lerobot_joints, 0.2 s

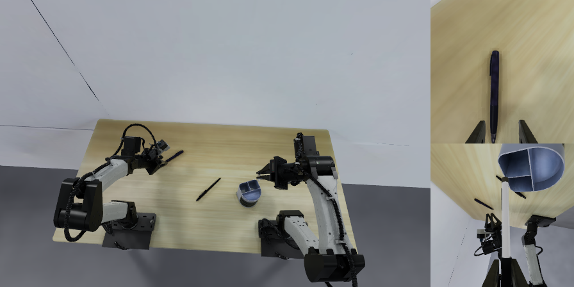R joints 4 52 58 -80 -43 96, 141 -185 229, 14 70 -70, -98 1 -19, 13. L joints -3 72 26 -13 29 38, 260 215 53, 43 -51 -75, -76 -65 1, 34. Camera -175 -37 979, 50 2 -86, 5 -100 1
{"right_j1.pos": 3.6, "right_j2.pos": 52.3, "right_j3.pos": 57.9, "right_j4.pos": -80.2, "right_j5.pos": -43.5, "right_j6.pos": 96.5, "right_grip.pos": 13, "left_j1.pos": -2.8, "left_j2.pos": 71.7, "left_j3.pos": 26.0, "left_j4.pos": -13.4, "left_j5.pos": 29.0, "left_j6.pos": 38.4, "left_grip.pos": 36}

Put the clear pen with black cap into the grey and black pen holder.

{"right_j1.pos": -1.1, "right_j2.pos": 52.3, "right_j3.pos": 56.2, "right_j4.pos": -83.4, "right_j5.pos": -50.7, "right_j6.pos": 93.1, "right_grip.pos": 0, "left_j1.pos": -2.8, "left_j2.pos": 71.7, "left_j3.pos": 26.0, "left_j4.pos": -13.4, "left_j5.pos": 29.0, "left_j6.pos": 38.4, "left_grip.pos": 36}
